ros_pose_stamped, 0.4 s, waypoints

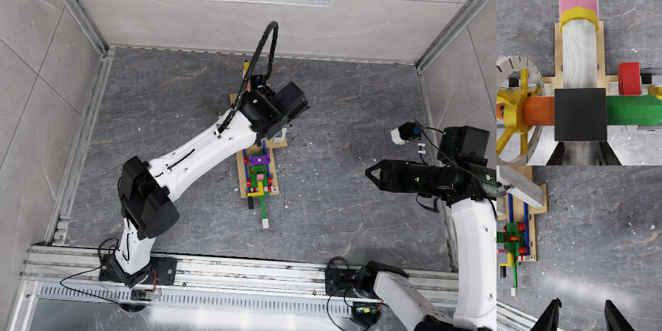R 254 -287 197, 38 35 -86, 13 -94 -33, 44. L 381 10 165, 47 10 -88, 17 -98 -1, 26. Camera 23 20 829, 34 1 -94, 6 -100 1
right_pose: {position: {x: 0.2544, y: -0.2873, z: 0.1967}, orientation: {x: -0.963, y: -0.030, z: -0.202, w: 0.178}}
right_gripper: {position: 0.0436}
left_pose: {position: {x: 0.3811, y: 0.0098, z: 0.1652}, orientation: {x: -0.965, y: -0.083, z: -0.248, w: 0.029}}
left_gripper: {position: 0.0259}

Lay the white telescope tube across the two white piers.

right_pose: {position: {x: 0.2543, y: -0.2872, z: 0.1967}, orientation: {x: -0.963, y: -0.030, z: -0.202, w: 0.178}}
right_gripper: {position: 0.0441}
left_pose: {position: {x: 0.3834, y: 0.0104, z: 0.1573}, orientation: {x: -0.965, y: -0.082, z: -0.249, w: 0.033}}
left_gripper: {position: 0.0152}
